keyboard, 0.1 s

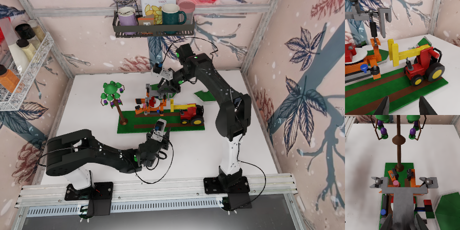R -54 634 565, -78 63 -2, -4 -2 100, 27. L -29 738 423, 38 16 91, 92 1 -39, 37. Camera 893, 0 83 55, 100 0 0

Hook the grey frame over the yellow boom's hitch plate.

R> d1 x11
